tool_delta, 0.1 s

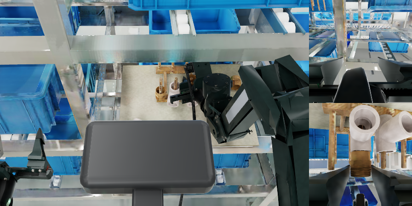R 105 729 562, -25 40 88, -96 0 -27, 37. L -259 541 285, 5 7 100, -100 2 5, 84. Camera 799, 0 83 55, 100 0 0

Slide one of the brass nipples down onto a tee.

R502501500500500500513 L500500500
